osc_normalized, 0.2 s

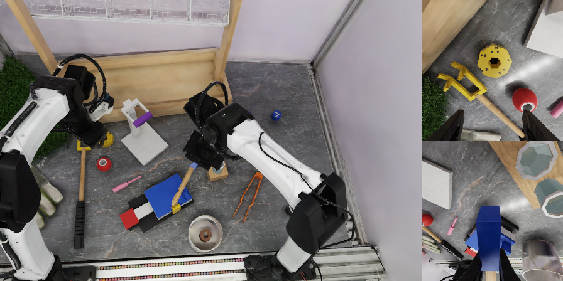R 282 -63 135, -2 27 -96, -47 -85 -23, 17. L 384 241 84, 1 1 -100, -56 -83 -1, 64. Camera 5 -6 865, 42 -13 -90, -6 -99 11

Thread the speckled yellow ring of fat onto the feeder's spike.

[0.000, 0.000, 0.000, 0.000, 0.000, 0.000, 1.00, 0.066, -0.027, -0.026, -0.003, -0.007, -0.124, -0.42]
